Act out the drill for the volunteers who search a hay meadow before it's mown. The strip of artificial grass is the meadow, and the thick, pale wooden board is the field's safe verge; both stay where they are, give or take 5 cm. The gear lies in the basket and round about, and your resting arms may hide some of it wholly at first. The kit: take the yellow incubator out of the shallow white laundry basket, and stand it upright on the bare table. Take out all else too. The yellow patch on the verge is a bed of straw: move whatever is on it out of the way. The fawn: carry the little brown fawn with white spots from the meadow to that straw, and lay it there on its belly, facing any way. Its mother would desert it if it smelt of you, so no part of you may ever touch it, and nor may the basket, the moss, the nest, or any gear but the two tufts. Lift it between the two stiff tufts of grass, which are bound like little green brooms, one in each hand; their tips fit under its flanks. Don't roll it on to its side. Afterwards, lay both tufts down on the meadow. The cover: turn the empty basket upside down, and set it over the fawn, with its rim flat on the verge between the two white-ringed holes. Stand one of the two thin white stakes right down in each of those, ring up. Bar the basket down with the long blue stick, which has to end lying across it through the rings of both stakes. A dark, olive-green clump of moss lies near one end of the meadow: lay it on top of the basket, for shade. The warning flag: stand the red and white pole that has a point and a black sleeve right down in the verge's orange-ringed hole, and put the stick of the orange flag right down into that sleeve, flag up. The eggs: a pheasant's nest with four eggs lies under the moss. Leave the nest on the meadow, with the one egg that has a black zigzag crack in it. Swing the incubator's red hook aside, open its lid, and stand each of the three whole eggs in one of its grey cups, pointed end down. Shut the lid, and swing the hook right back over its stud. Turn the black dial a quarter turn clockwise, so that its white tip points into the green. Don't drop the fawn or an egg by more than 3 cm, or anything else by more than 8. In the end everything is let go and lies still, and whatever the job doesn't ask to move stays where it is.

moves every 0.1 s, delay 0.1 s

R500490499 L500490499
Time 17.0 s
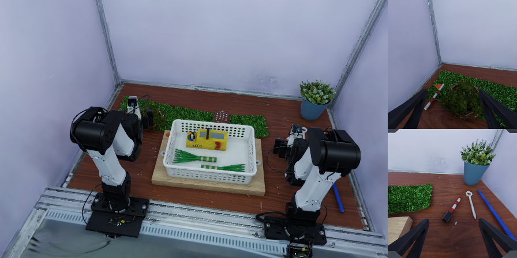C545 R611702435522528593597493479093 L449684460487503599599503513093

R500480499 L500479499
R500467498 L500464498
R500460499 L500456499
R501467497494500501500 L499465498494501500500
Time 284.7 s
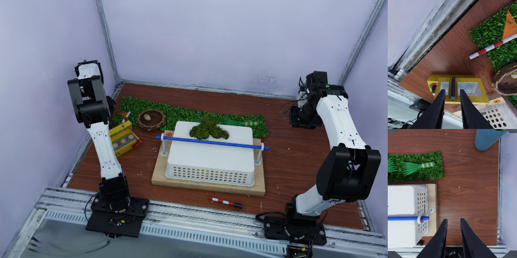C545 R604669421505590543599501486026 L418697452504600494574501567028

L499497501
L499498501
hold
hold
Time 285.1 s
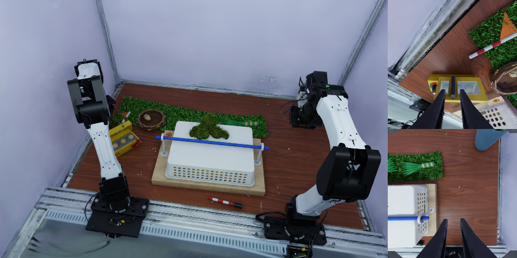C545 R604669421505590543599501486026 L418696452503600495574501567028

hold
L503506497
L506510494
L506511493
L506513493
L506514496
L507515495
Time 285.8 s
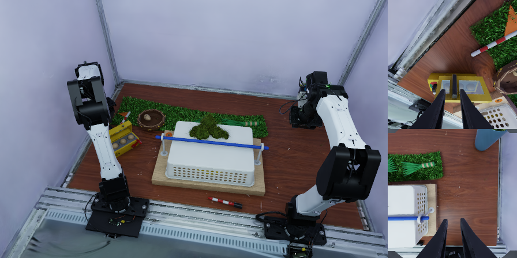C545 R604669421505590543599501486026 L419698450503600495574501567028

L507514496
L505511498
L505510498
L505511497
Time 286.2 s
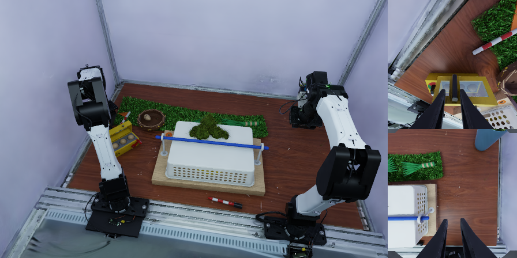C545 R604669421505590543599501486026 L420700448503600495574501567028

L506512496
L505510497
L504508499
L503506500
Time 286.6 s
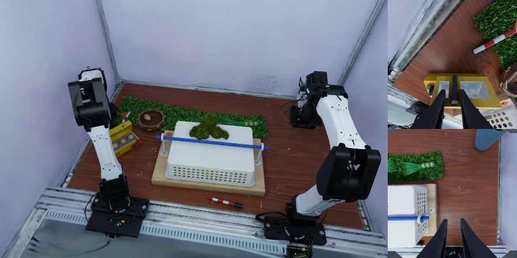C545 R604669421505590543599501486026 L421702447503600496574501567028

L503506499
L503506499
L503506498
L502505499
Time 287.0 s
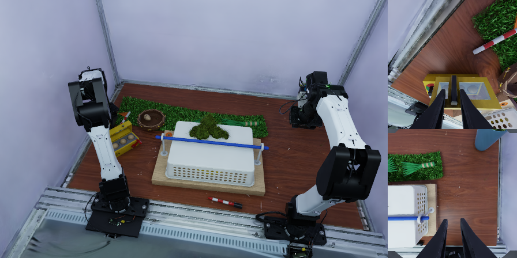C545 R604669421505590543599501486026 L421702447503600496574501567028

L501503499
hold
hold
hold
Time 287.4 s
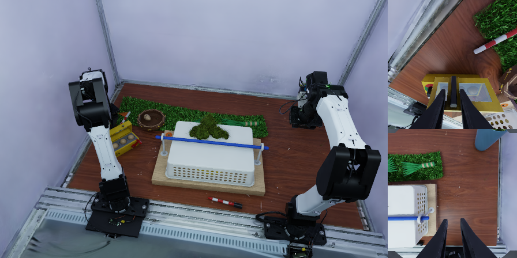C545 R604669421505590543599501486026 L421703447503600496573501568028

hold
hold
L500500500500501500480
L500500500500501500480
L500500500500501500490
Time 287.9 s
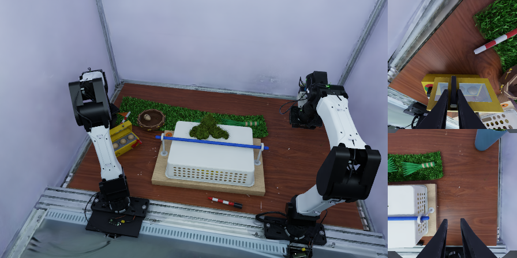C545 R604669421505590543599501486026 L422703448503600496573500568010

hold
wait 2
L502498498504500504500
L504497496509500508500
L506495494514500513500
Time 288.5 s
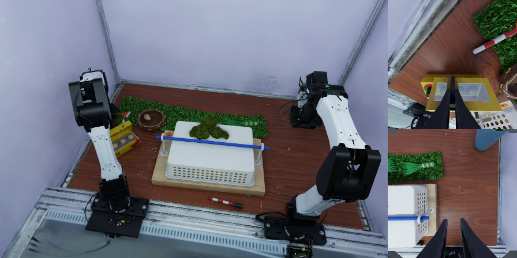C545 R604669421505590543599501486026 L422703447500600500574500567010

L506495494517499516500
L504495497519498518500
L502495500521497519500
L500496502523496520500
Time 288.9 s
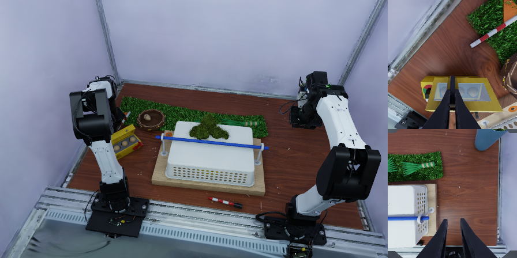C545 R604669421505590543599501486026 L427702442485597517576500565010

L499496502523496520500
L499497502523496520500
L499498501522496520500
L499499501523496520500
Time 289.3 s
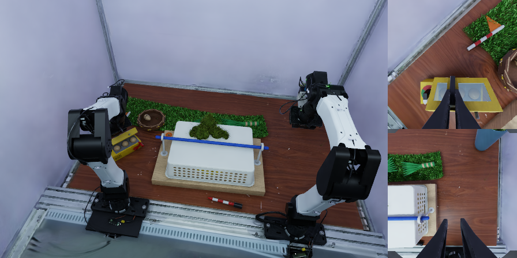C545 R604669421505590543599501486026 L429702439468587538576500565010

L499500501523495520500
L499501501523495520500
L499502502522495519500
L497501503517495514500
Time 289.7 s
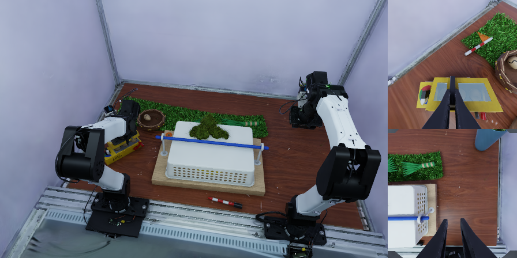C545 R604669421505590543599501486026 L432702437453568556576500565010

L496501502514495512500
L496502501512496510500
L497503499513496511500
L497503499511496509500
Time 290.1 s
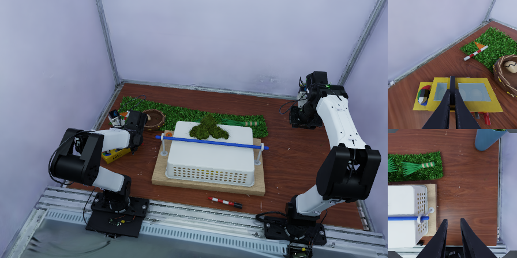C545 R604669421505590543599501486026 L432703437445555563576500565010

L497503499510496509500
L498504499510497509500
L497503499508497507500
L497501499505497504500
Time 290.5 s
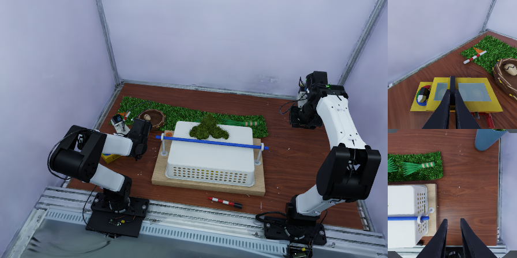C545 R604669421505590543599501486026 L433704436440543568575500566010

L497501501502498502500
L497501501
L496501501
L497501500
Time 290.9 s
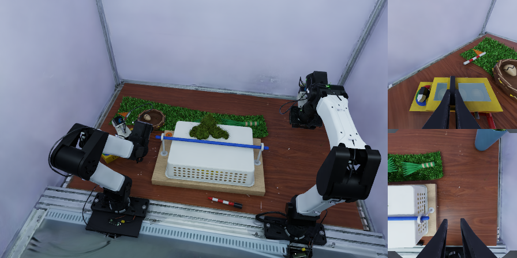C545 R604669421505590543599501486026 L433705437440542568575500566010

L498500500
L498500500
hold
hold
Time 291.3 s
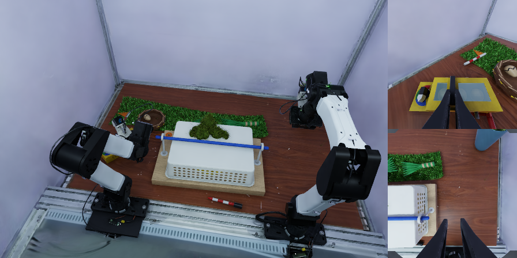C545 R604669421505590543599501486026 L433705437439541568575500567010

hold
hold
L499500499500499500518
L499500499500499500518
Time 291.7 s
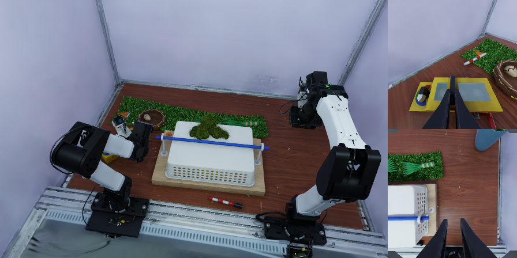C545 R604669421505590543599501486026 L433705437439541568574500567016

L499500500500500500511
hold
hold
L501499501
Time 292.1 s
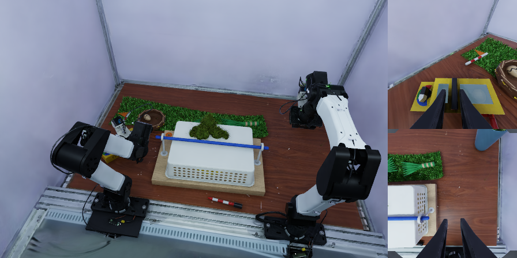C545 R604669421505590543599501486026 L432705436438541567574501567027

L505490498
L508481494
L511469492499500499500
L513461492498499499500
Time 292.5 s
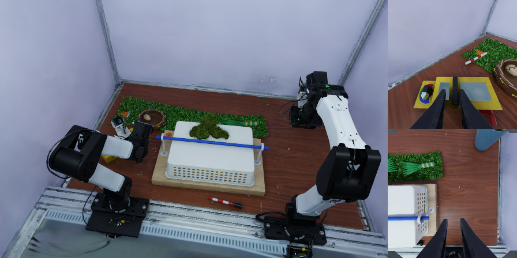C545 R604669421505590543599501486026 L434701435440541569575499566027

L514463498490499499500
L515468501482500499500
L519482506471500496500
L526496509464500493500
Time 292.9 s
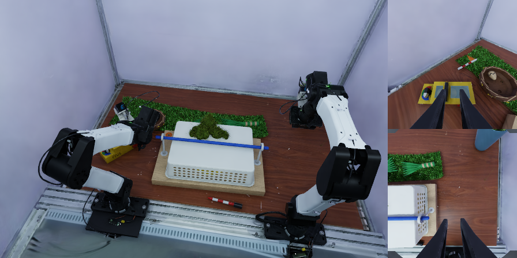C545 R604669421505590543599501486026 L440687439441548565575502567027

L531517504457498490500
L532531497453495488500
L530547487452490487500
L527556480453486488500
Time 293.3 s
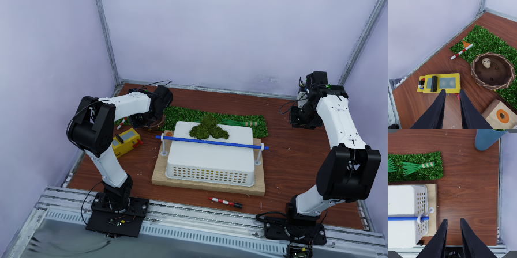C545 R604669421505590543599501486026 L451692447445574539574521563027

L521556475461486490500
L516550474468487492500
L510528478480490494500
L506510485489493496500
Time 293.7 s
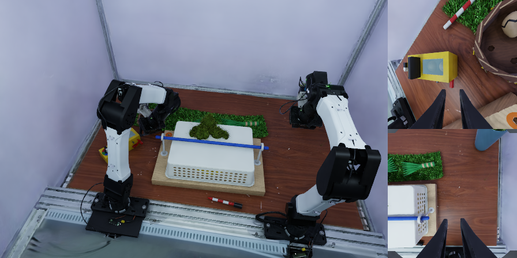C545 R604669421505590543599501486026 L457710443448585506569538562027

L503499489494496498500
L501496491495497499500
L501496492496498499500
L501496493496498499500
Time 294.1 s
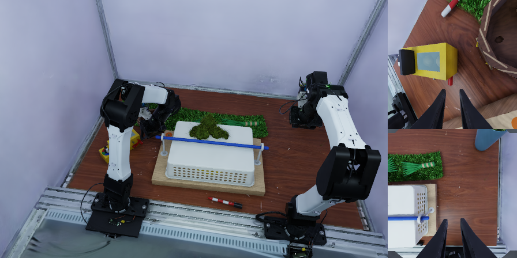C545 R604669421505590543599501486026 L458710442450586503568538562027

L500497494496498500500
L499498495
L499500497
L499502498
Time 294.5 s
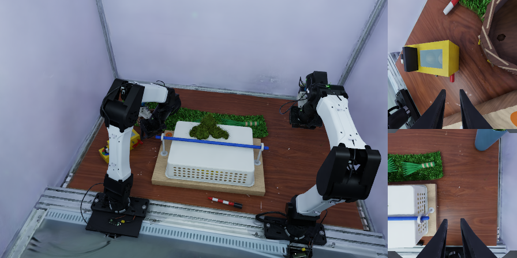C545 R604669421505590543599501486026 L458709441450587500568539563027

L499502499
hold
hold
hold
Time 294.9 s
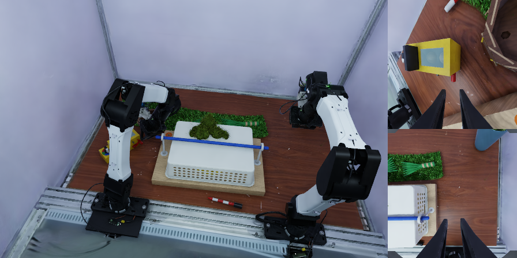C545 R604669421505590543599501486026 L458709440450586499567540562027

L498506500500501501500
L495512500
L495512500499501502500
L494514500
L495513501500502502500
L494512501500503502500
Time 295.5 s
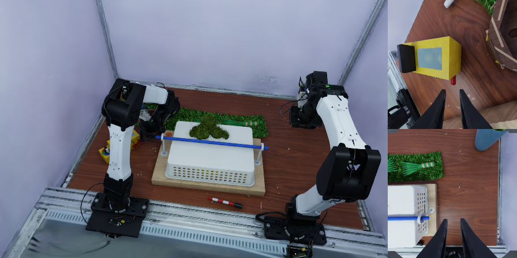C545 R604669421505590543599501486026 L456713440449586497566541562027

L493512500500503503500
L494509501500503502500
L494509502500503502500
L493508502501503502500
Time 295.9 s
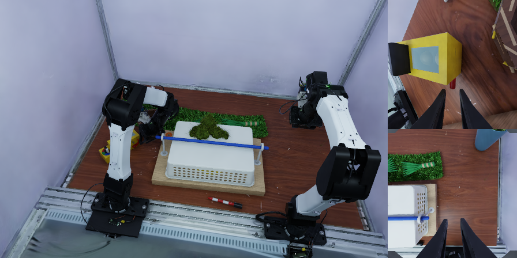C545 R604669421505590543599501486026 L456715439449586496566542562027

L493508502501503502500
L494507501500503503500
L495504502501503502500
L496503502501503502500
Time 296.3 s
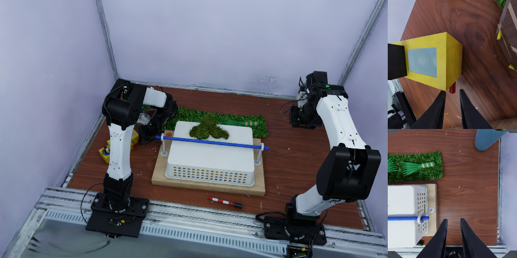C545 R604669421505590543599501486026 L455717439449586496566542562027

L496502502501503502500
L496501502501503502500
L496501501500503503500
L497501501500503502500
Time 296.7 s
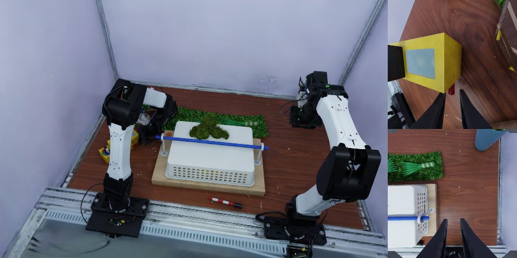C545 R604669421505590543599501486026 L454717440449586497566542562027

L498500501
hold
hold
hold
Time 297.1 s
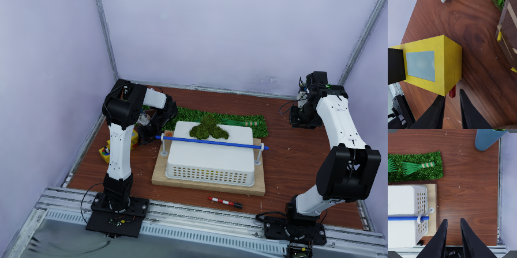C545 R604669421505590543599501486026 L454718440447585498567543560027

hold
hold
L500499500500499500481
L500499500500499500481
L500499500500500500490
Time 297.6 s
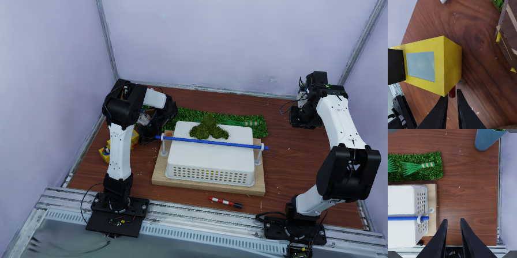C545 R604669421505590543599501486026 L454718440447585498567543560010

hold
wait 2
L500498499504500496500
L500497499508500492500
L499496499513500487500
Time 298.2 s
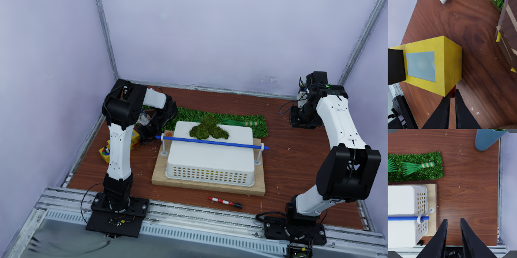C545 R604669421505590543599501486026 L453717440449586501568540561011

L499495500515500483500
L501494502517500480500
L503494504518501479500
L505494506519501479500
